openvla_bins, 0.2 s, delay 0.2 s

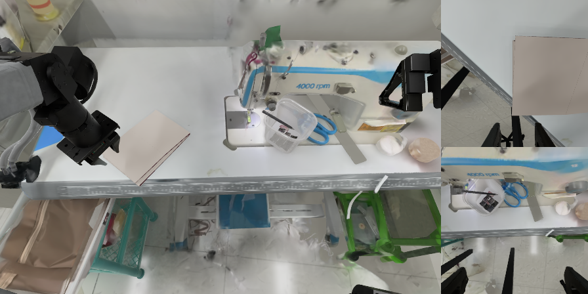R 282 -68 347, -2 6 100, 100 1 2, 93. L -247 18 539, 4 47 88, 58 -73 36, 34. Camera 566, 2 -51 -86

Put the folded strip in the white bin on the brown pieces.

128 128 128 128 128 128 255 127 135 139 132 130 129 98
